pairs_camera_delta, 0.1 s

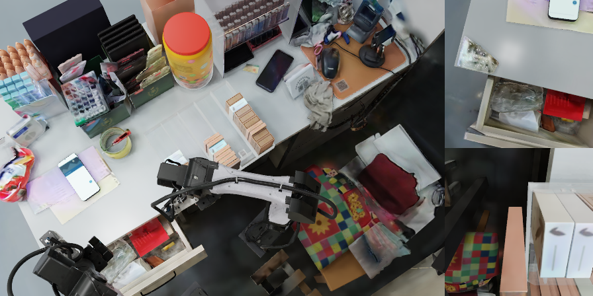R -57 125 1295, -2 25 97, -58 -79 19, 12. L -340 266 1112, -33 -9 94, 71 -68 18, 92. Camera 1442, 1 -27 -96

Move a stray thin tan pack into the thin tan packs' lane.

R: position x=+33 y=-1 z=-5 rotation rx=-0.6 ry=-1.6 rz=+1.9 grip=-12 | L: position x=+0 y=+0 z=+0
